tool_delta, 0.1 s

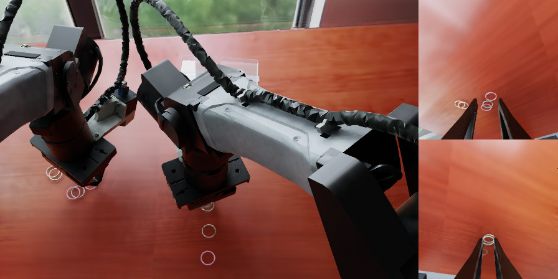R -6 677 294, -1 100 1, 92 1 39, 20. L -180 671 332, 1 100 2, 79 1 -61, 34. Camera 696, 0 87 50, 100 0 0

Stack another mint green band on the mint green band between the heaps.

R496502504500498501496 L495504512498496500501
